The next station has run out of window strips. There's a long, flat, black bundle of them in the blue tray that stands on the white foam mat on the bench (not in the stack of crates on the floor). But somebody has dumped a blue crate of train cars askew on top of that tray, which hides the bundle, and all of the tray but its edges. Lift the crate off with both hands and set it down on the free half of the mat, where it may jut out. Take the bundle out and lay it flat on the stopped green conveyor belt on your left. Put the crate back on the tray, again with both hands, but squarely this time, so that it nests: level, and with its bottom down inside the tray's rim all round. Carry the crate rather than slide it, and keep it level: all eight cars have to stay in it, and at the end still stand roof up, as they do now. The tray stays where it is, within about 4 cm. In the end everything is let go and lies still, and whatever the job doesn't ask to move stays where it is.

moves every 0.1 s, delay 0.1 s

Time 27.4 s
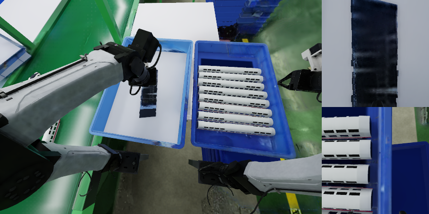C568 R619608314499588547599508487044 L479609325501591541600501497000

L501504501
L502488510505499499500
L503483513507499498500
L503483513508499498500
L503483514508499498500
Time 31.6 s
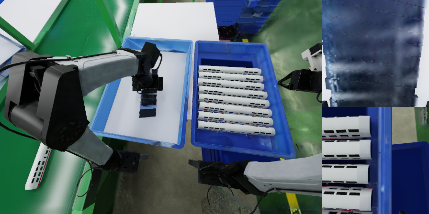C568 R619608314499588547599508487044 L479631327501598520600500498093

L496517487492500501500
L496515489493500501500
L497509492495500501500
L497509494496500501500
L497509494496500501500
L497509494496500501500
L497509494496500501500
L497509494496500501500
L497509494496500501500
L497509494496500501500
L497509494496500501500
L497509494496500501500
L497509494496500501500
L497509494496500501495
L497509494496500501495
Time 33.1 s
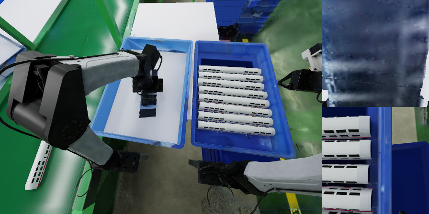C568 R619608314499588547599508487044 L479633326500598517600501497092

L498508494496500500490
L499508494496500500490
L499509494496500500490
L500507493496500500490
L500508493496500500490
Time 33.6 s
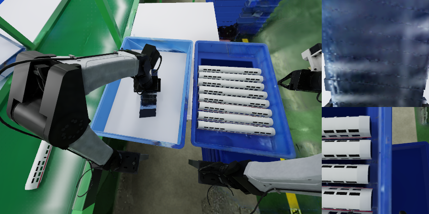C568 R619608314499588547599508487044 L478633326500598518600501498076

L500508493496500500490
L500508493496500500490
L500507493496500500495
L500508493496500500495
L500507493496500500495
